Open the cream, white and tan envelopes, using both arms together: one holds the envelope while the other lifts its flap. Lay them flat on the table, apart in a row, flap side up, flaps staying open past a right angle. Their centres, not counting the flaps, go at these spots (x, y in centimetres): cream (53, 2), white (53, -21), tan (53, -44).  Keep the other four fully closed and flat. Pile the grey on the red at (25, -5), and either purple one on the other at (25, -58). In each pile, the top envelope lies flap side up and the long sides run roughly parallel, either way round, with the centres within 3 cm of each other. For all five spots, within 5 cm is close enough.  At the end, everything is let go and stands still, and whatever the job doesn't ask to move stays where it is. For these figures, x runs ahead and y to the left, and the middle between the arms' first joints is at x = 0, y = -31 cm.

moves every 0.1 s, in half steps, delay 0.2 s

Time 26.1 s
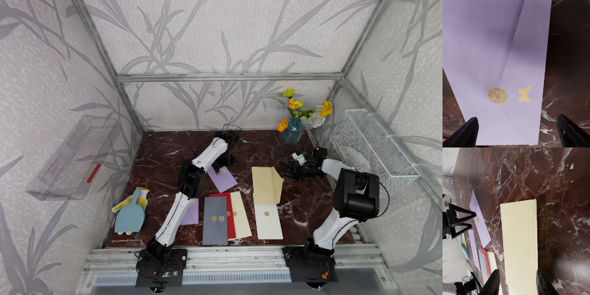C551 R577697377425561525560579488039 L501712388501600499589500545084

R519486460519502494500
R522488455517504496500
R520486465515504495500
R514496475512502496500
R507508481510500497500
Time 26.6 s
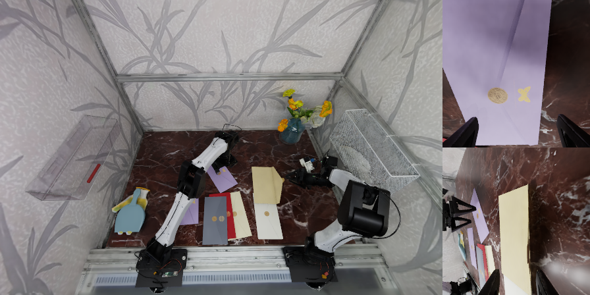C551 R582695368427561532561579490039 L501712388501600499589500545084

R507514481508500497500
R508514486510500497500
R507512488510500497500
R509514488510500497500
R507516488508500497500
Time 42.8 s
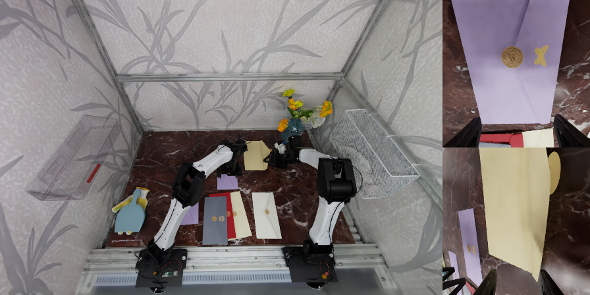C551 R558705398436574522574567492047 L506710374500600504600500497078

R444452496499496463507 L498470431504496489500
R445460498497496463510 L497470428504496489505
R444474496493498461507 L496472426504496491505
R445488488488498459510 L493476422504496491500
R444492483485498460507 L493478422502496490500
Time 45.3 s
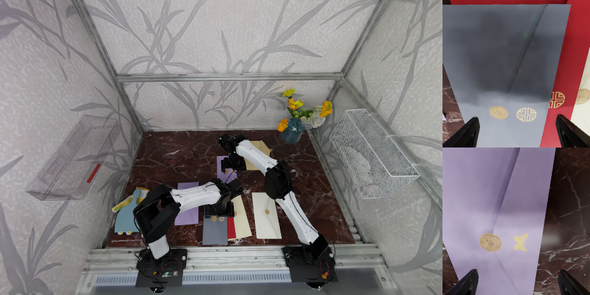C551 R510711385495599491600505501084 L495713327501600498600499500082

R502474511507502505500 L503484493
R502474511507502505500 L503484493
R502474511507502505500 L502484494
R502472511507502505500 L504484495
R500472511507502505500 L502484494
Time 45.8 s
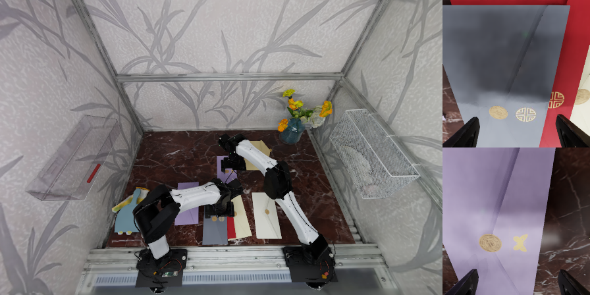C551 R510711385496599490600504500084 L496713327501600498600499500082

R500472511507502505500 L503484493
R500472511507502505500 L503484493
R500472511507502505500 L502484494
R500472511507502505500 L502484494
R500472511507502505500 L503484493
R500474511507502505500 L503484493
R500474511506502507500 L502484494
R501474509504500506500 L504484495
R502476507505500504500 L502484494
R500478506 L503484493
R500478506 L503484493
R502476507 L502484494
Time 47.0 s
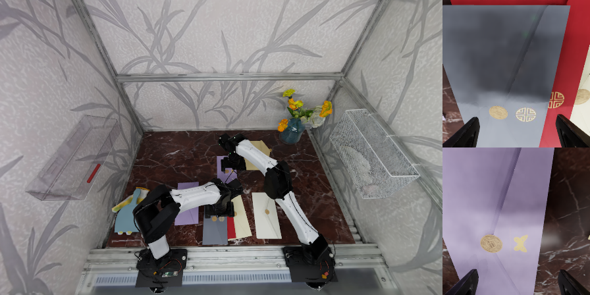C551 R510711386496600492600504500084 L496713327501600498600499500082

R502476507 L503484493
R502478507 L503484493
R502478507 L503484493
R499500508501500503500 L502484494
R495522507498500499500 L503484493
R495532507 L502486494
R498542506 L502492494
R503552497493500495500 L500492494
R507556492491500495500 L500492494
R508556490489500494500 L500492494
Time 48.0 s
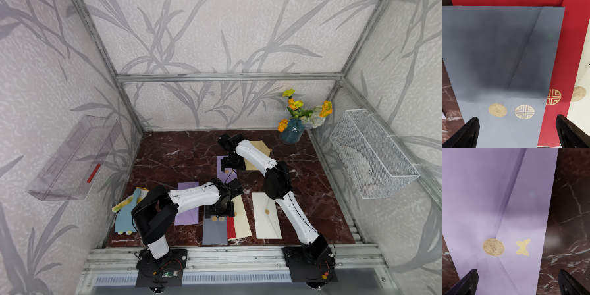C551 R510712387495600492600505500084 L496712327502600499600498500082

R511556487489500494500 L502492494
R511556487488500491500 L508510490499504497500
R512556485488500491500 L513528488499508497500
R516568480485500490496 L511536489498508499500
R523584474482500487500 L505540493
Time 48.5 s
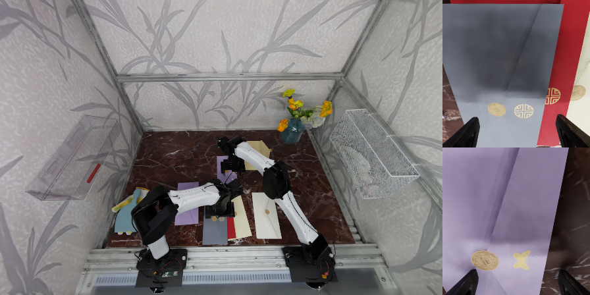C551 R510716386497599490600503500084 L496713326503600499600497500082

R523584474482500487488 L498538495497504503500
R524584475482500485488 L492534493496502505500
R529584475481500482488 L491532490495502507500
R531584475481500482488 L485534488493502508500
R531584473481500482488 L477540483491502512500
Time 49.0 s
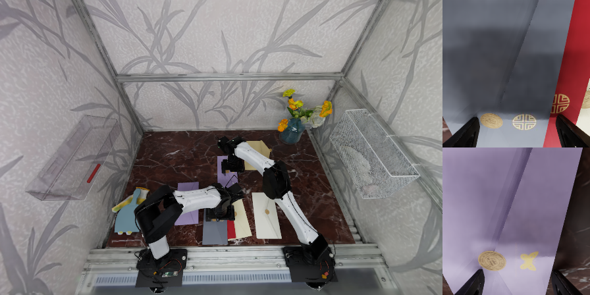C551 R509716386495599490600505500069 L496718325502600499600498498082

R531586473481500482488 L472546479490504515500
R527588474483500483488 L467550475487502518500
R525588473483500483488 L460556470486502520500
R516560480490500488488 L460556470486502520494
R507532488497498492488 L461558472486504520494
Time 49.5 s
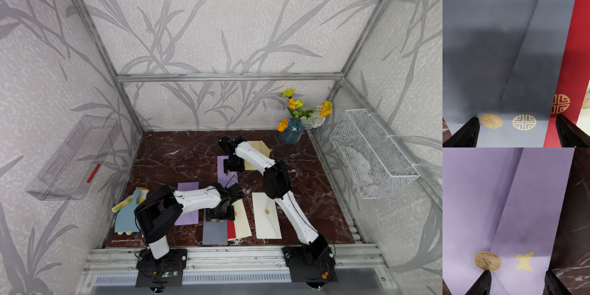C551 R510716386495599489600505499055 L496718325502600499600498498082

R507534488497498492488 L461556472486504520488
R498506495501498498490 L459556472485504522488
R490478503507498503494 L458556471485502522488
R490478503507498503494 L457554473487502523488
R496452499507498503494 L455556472487502523488
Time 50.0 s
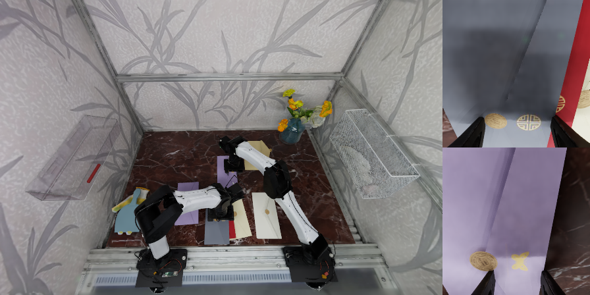C551 R510716386495599490600505499048 L497718325504600499600496498069

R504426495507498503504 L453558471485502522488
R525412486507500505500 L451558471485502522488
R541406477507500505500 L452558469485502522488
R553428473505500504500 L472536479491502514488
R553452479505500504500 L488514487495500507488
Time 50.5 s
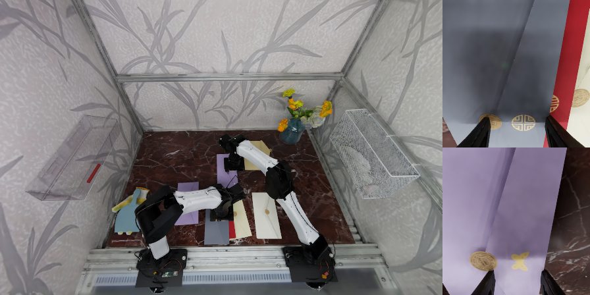C551 R511710384495600492600505500048 L499717325505600500600495497058

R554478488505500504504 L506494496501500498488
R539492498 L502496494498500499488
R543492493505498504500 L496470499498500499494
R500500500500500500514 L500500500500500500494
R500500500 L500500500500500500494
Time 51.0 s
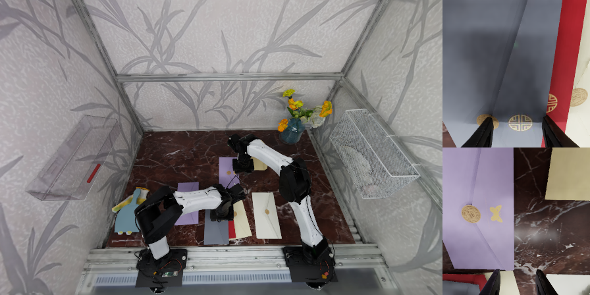C551 R521703378495599491600505498038 L499717325505600501600495496053

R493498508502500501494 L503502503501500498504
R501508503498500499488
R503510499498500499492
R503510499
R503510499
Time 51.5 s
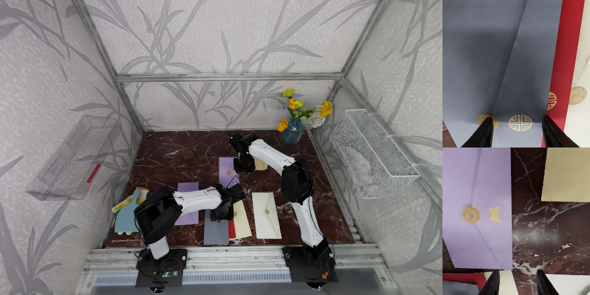C551 R522702378494600493600505498039 L499717325505600501600495496053

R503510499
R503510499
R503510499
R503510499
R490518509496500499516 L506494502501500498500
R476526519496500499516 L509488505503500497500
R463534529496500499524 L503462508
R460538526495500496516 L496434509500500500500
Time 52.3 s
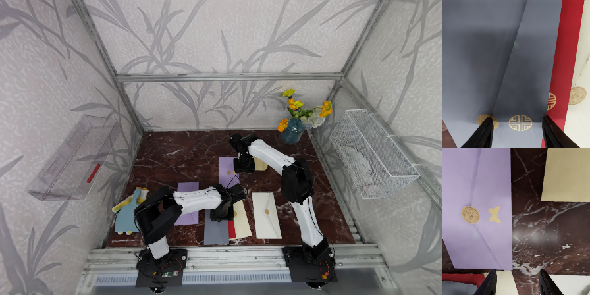C551 R521702379494600493600505498049 L499717325505600501600495496053

R460536521493500495525 L482426530
R461534519493500495517 L470428546
R477524509493500495509 L451456561501500503500
R495518496491500495500 L446474563498504506500
R506510485491500495500 L449484566499506504500
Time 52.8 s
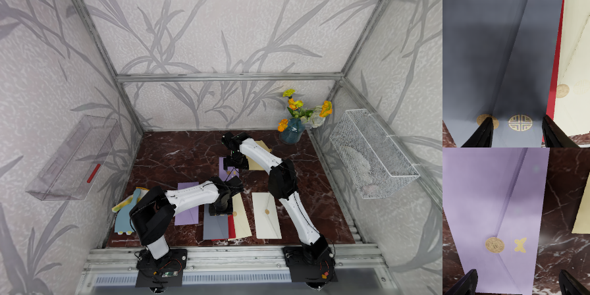C551 R512708387494600493600506498085 L497709330506600501600494498053

R504506491495500496500 L454490570501508503500
R502508494 L454498570499508502500
R500508496 L457500569499510502500
R500508496 L457498574501510503500
R500508496 L459496574501510503500
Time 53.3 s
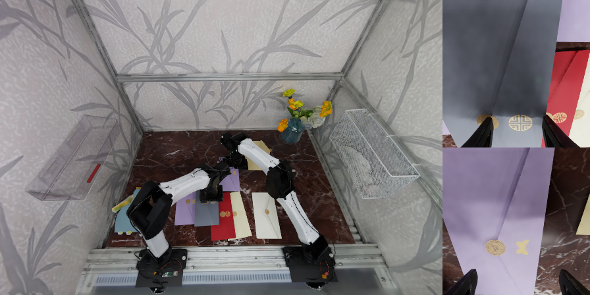C551 R512709386495600491600504498085 L486707343504600501600496500053

R500508496 L457496574501508503500
R500508496 L454498575501508503500
R500508496 L453500574499508502500
R500508496 L453500574499508502500
R500508496 L453500574499508502500
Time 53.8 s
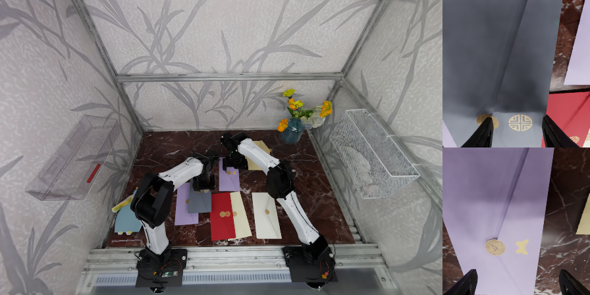C551 R512709386496600491600504497085 L477708357504600501600496499053

R500508496 L453498572499508502500
R500508496 L453498572499506502500
R500508496 L453500572499506502500
R499508497 L452502570499506504500
R499508497 L452502570499506504500
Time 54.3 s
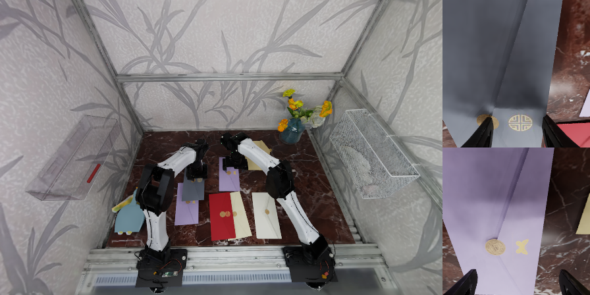C551 R512709386496600491600504498085 L467709372504600502600496499053

R499508497 L450502569499506504500
R499508497 L448502568499506504500
R499508497 L447502567499506504500
R499508497 L447504567497504503500
R499508497 L447504566496504505500
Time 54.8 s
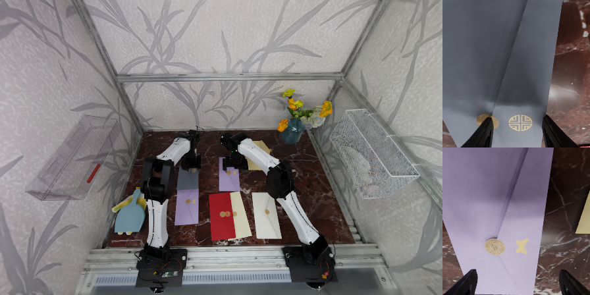C551 R513709386496599491600504498085 L459709387504600503600496498053

R499508497 L446506563496504505500
R499508497 L446510557494504504500
R499508497 L448514553494504504500
R499508497 L455528541494504504500
R499508497 L463538524492504505500
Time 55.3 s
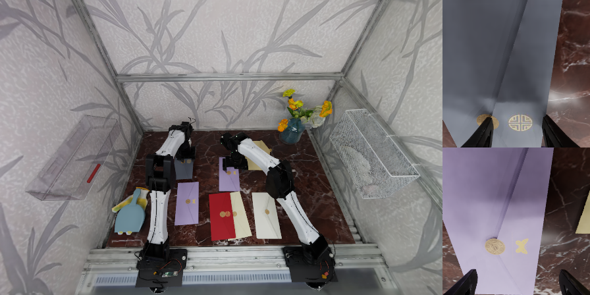C551 R513709386496599491600504498085 L450710403503600504600497498053

R501508498 L476532508492504505500
R500508500 L483532506494504504500
L483530504
L484530509
L484530509
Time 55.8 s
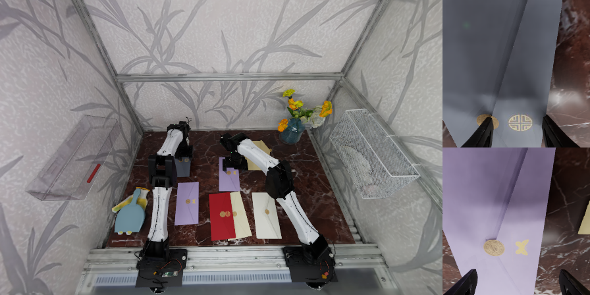C551 R513710386496599490600503498085 L446716407503600501600497497053

L484534502497500503500
L485534499494500504500
L486536497494500504500
L485540494492500503500
L486544492490500503500
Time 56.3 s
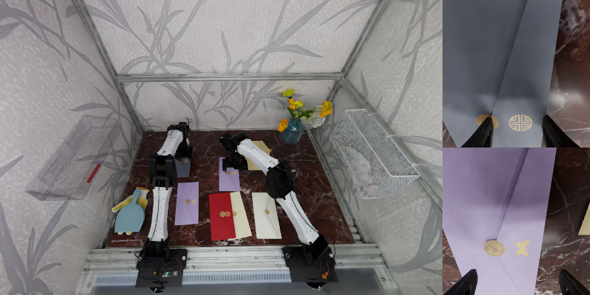C551 R512710386496599490600503498085 L445718407503600501600497496053

L486548491490500503500
L486546491490500503500
L486546491490500503500
L488546491491500501500
L488546491491500501500
L488546491489500500500
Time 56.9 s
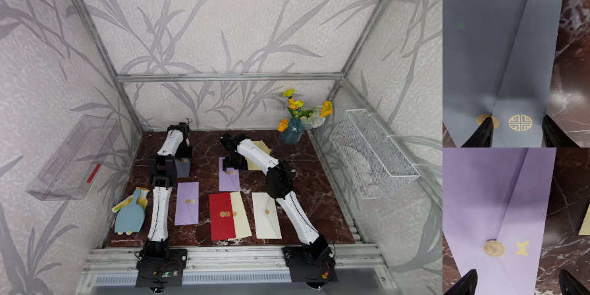C551 R512710386496599490600503498085 L445718407502600501600498496053

L488544491489500500500
L490544492491500501500
L490544492491500501500
R500518500 L490544492489500500500
R498536499501500503500 L491544490489500500500
R501544498 L490544492491500501500
R501536498 L490544492491500501500
R493516506505500504500 L491544490491500501500
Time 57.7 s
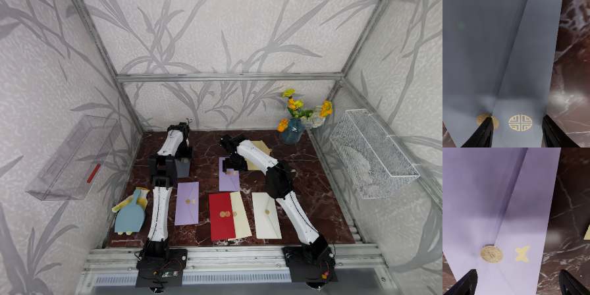C551 R513714385498599488600502498085 L444718407501600500600499496053

R497522501499500502500 L491544490489500500500
R501530498 L491544490489500500500
R504538495496500499500 L491544490489500500500
R505546491493500495500 L490542492491500501500
R509554488491500495500 L490544492491500501500
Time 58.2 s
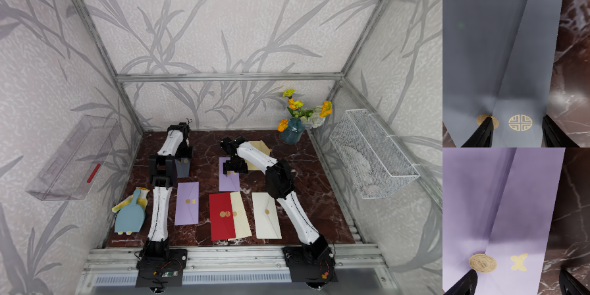C551 R513716384498599488600502498085 L444718407501600500600499496053

R510562485489500494494 L490544492491500501500
R513568482488500491494 L491544490489500500500
R517574479486500491500 L491544490489500500500
R522578476485500488500 L491544490489500500500
R524582475484500485500 L490544492491500501500
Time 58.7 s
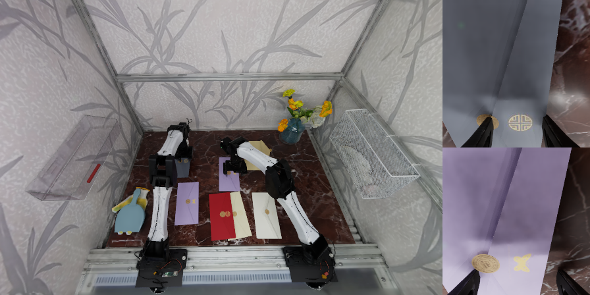C551 R513716384496599488600503498080 L444718407501600500600499496053

R524584475484500485500 L490544492492500499500
R524584475484500485494 L491544490491500501500
R524584475484500485494 L491544490489500500500
R526586476484500485488 L491544490490500498500
R528586476485500484488 L491542490490500498500
R531586475485500484488 L493542491490500498500
R531588475485500484488 L491542490490500498500
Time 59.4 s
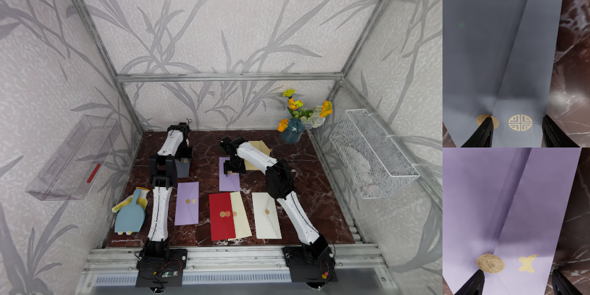C551 R512716384495599488600505498068 L444718407500600500600500496053

R531588473483500483488 L493542491490500498500
R530588473486500482488 L493542491490500498500
R525586473486500482488 L493542491490500498500
R525584473486498482488 L493542491490500498500
R523584472486498482488 L493542491490500498500
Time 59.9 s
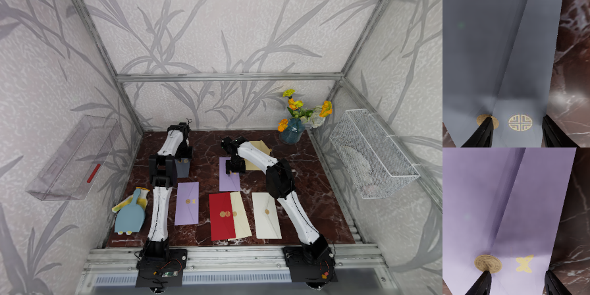C551 R513716384495599488600505497055 L444718407500600500600500496053

R523584472486498482488 L493542491490500498500
R523584474486498482489 L493542491490500498500
R521584474487498484494 L493542491492500499500
R521584474487498484494 L493542491492500499500
R521584474487498482494 L493542491490500498500
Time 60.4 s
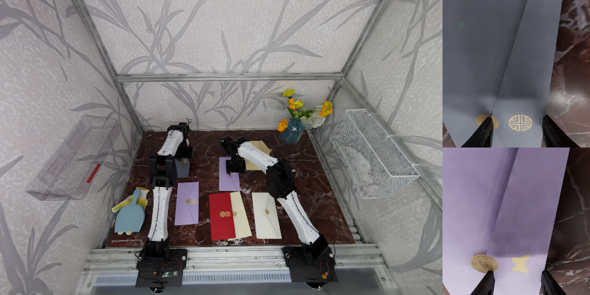C551 R513716385495599487600505497049 L444718407500600500600500496053

R523584472486498482504 L493542491490500498500
R523584472486498482500 L493542491490500498500
R515556482492498488500 L495516496496500500500
R508530490496500494500 L499490502500500500500
R501504498500500500500 L499492502500500500514
R493478506505500504500 L499492504502500501510
R499452504505500504500 L499482504502500501509
R504426500505500504500 L499470504
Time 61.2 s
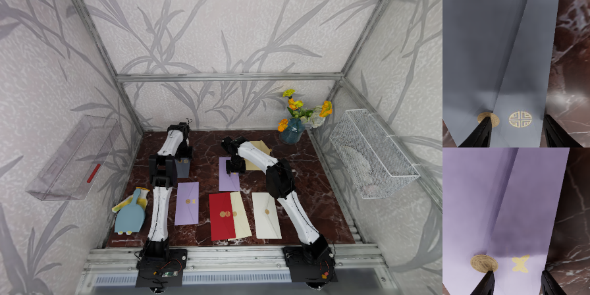C551 R513716385495599487600505497049 L444718408500600501600500496060

R524416488 L501444503504500500511
R543414478 L502426501509502499509
R563422468 L522436476510508495505
R574436468 L540440457516514491500
R581456473505500504500 L555444450524520488500
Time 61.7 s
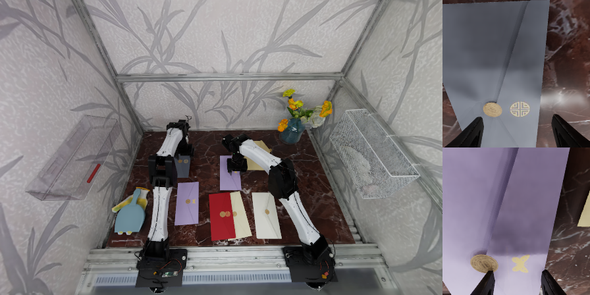C551 R515709382495599487600505497049 L444713408500600502600500496074

R578472480506500507500 L572450468534526485500
R575480482508498507500 L580464481536528484494
R572480478510496508500 L578478480534528483494
R570476480510496508500 L576482480532526482493
R569476481512496509500 L575478477532526482500
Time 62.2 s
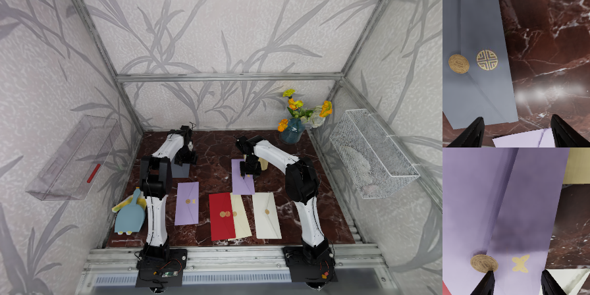C551 R532706373497599484600503495049 L453709392506600505599495484070

R572478480510496508500 L576472480535526481494
R574482475511496506500 L577472478535528481500
R574484475509496505500 L578472476533528480494
R574484475509496505500 L578474474531526480500
R574486475509496505500 L579474472531526480495
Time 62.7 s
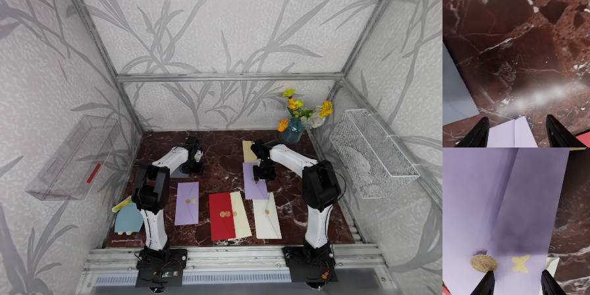C551 R547705367496599484600504495049 L466710380516598514594489468061

R575488471509494505500 L580476470531526480500
R576488469507494503500 L580474470531526480494
R576488469507494503500 L580474470531526480500
R576490469507494503500 L580472470529526479494
R577492465507494503500 L580472469529526479500
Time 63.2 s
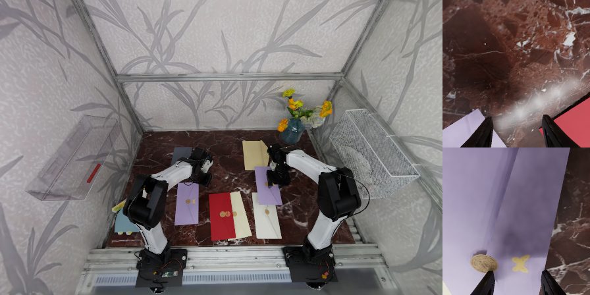C551 R563704360495599485600504495049 L479711368527594521587486452052

R576494465507492503500 L582472469529526479495
R575494466506492502500 L583474467530526477500
R570500467506492502500 L584474466528524476495
R569506466506492502500 L582472465528524476500
R559518469506492502500 L584470466529522475494
